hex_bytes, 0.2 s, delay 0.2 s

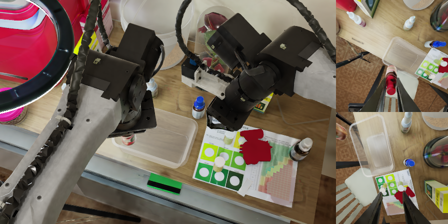R 97 645 326, -30 95 7, 54 11 84, 41. L -77 616 295, -6 97 24, 98 2 18, 22. Camera 777, 0 89 46, 100 0 0

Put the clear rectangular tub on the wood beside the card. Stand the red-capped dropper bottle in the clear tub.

62696773970B89595689889184B8537F8817730E08
